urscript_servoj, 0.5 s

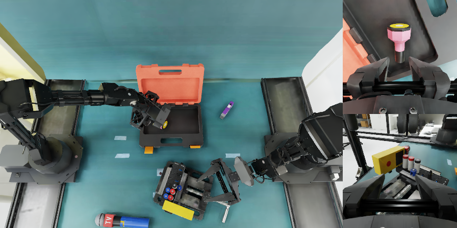R joints 18 14 66 -2 -74 1, -128 -102 106, -33 94 -11, 94 33 -1, 59. L joints 24 12 24 1 41 52, 171 90 48, 10 -21 -97, -86 47 -19, 40. Camera -202 -7 873, 42 1 -91, 0 -100 -2
servoj([0.3188, 0.2459, 1.1537, -0.0319, -1.2954, 0.0126]) # right
rq_move(61) # right
servoj([0.4262, 0.2086, 0.4111, 0.0096, 0.7086, 0.9120]) # left
rq_move(124) # left

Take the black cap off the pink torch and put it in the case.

rq_move(57) # right
servoj([0.4277, 0.2607, 0.4113, 0.0093, 0.6586, 0.9143]) # left
rq_move(120) # left
